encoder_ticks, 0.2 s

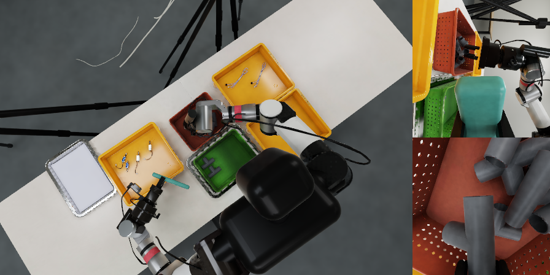R joints -83 -22 62 -60 -66 66 19, 421 27 93, 7 20 -98, -81 -57 -17, 23. L joints -4 49 9 -79 135 75 108, 300 284 197, 56 -81 -17, 9 -15 98, 28. Camera 244 81 1271, 9 -6 -99, -58 -81 0
1099,1802,2756,1365,1297,2796,2265,23,1999,2607,2147,1150,3584,2903,3280,28

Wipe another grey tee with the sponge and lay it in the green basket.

1067,1766,2786,1306,1266,2846,2048,0,1999,2607,2147,1150,3584,2903,3280,0
